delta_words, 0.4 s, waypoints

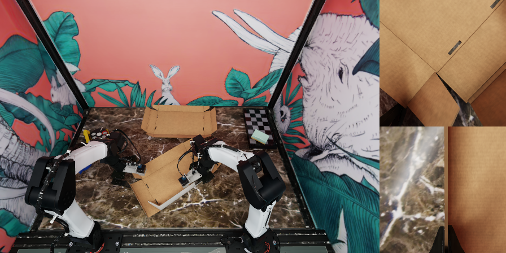R 34 830 361, -27 95 -18, -58 -1 81, 3. L -262 836 390, 33 94 -7, -20 0 -98, 95. Camera 870, 0 77 64, 100 0 0

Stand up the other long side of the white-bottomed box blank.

R right 0 tipaway 0 close 3 L right 32 up 18 near 27 tipaway 4 cw 10 close 9
